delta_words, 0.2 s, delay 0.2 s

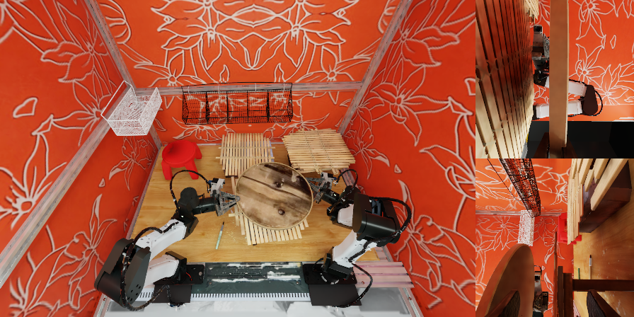R 286 746 489, -80 -1 60, 1 100 3, 60. L -24 676 375, 98 0 18, 0 -100 0, 9. Camera 909, -2 75 66, 100 3 0

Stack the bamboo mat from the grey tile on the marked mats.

R left 2 down 4 tipnear 2 tipleft 1 close 1 L right 0 tipaway 0 close 9
